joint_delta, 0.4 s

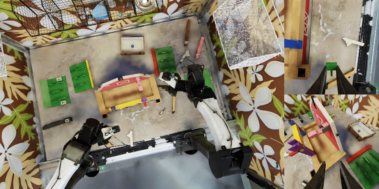R joints -3 85 53 -25 -49 -43, 342 -188 155, 38 74 -56, 85 -51 -10, 31. L joints -35 66 39 -45 21 43, 156 122 93, 4 -46 -89, -99 -13 3, 23. Camera 248 -70 867, 8 -2 -100, -21 -98 0

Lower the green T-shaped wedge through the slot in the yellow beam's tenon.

L635377407586700482477
